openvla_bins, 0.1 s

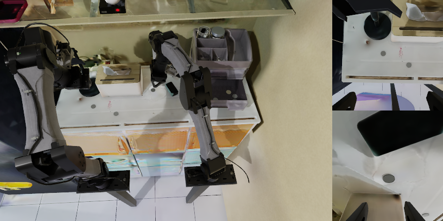R -53 -141 923, -25 52 82, 9 85 -51, 49. L -319 -94 676, -2 9 100, 100 -8 3, 92. Camera 779, 0 -52 -85

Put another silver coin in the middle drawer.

126 130 131 128 128 128 140 128 128 128 128 128 128 255
